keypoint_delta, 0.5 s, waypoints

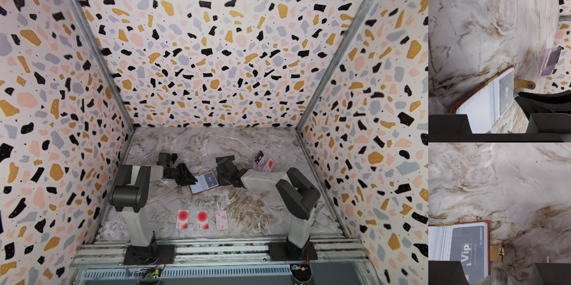R 63 863 468, -28 76 58, 95 12 30, 23. L -80 836 448, 79 56 25, 52 -83 19, 22. Camera 883, 2 75 66, 100 -3 0

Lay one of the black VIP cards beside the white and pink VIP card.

R497497503491497500499500504
